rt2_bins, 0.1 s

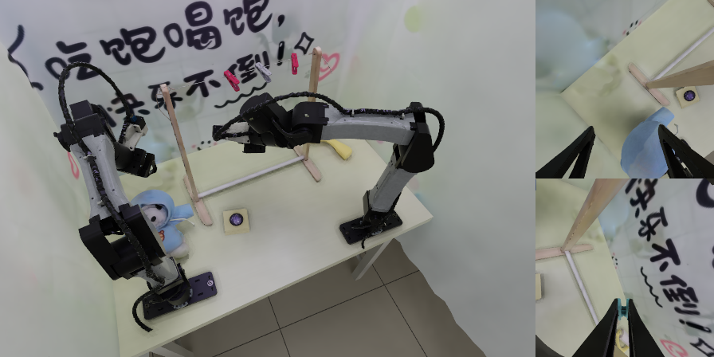R 272 34 299, 76 38 -53, 64 -28 72, 15. L 298 307 239, 36 -23 -90, -58 -82 -2, 79. Camera -295 157 878, 55 -20 -81, -35 -94 0

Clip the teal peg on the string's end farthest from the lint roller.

0 124 132 137 125 117 138 230 128 128 128 128 128 128 36
